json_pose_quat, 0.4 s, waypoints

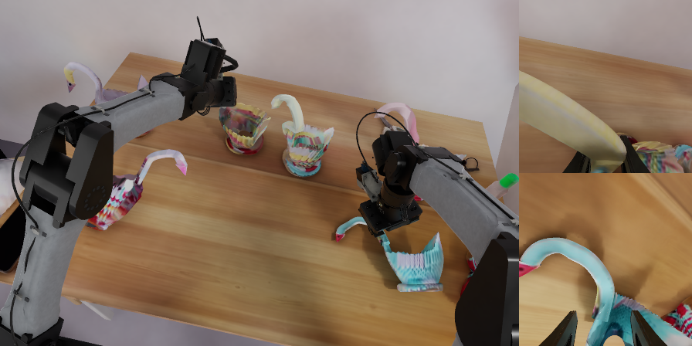R 371 -273 79, 8 -23 -97, 50 -83 23, 51. L 621 143 139, 79 -16 -60, 1 -96 27, 27. Camera -3 -1 715, 57 2 -82, 18 -98 10
{"right": {"position": [0.371, -0.273, 0.079], "rotation": [0.121, 0.957, 0.262, 0.007], "gripper": 0.051}, "left": {"position": [0.621, 0.143, 0.139], "rotation": [0.120, 0.891, 0.064, 0.432], "gripper": 0.027}}

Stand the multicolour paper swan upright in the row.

{"right": {"rotation": [0.120, 0.958, 0.261, 0.005], "gripper": 0.052}, "left": {"position": [0.612, 0.140, 0.124], "rotation": [0.086, 0.897, 0.027, 0.432], "gripper": 0.026}}
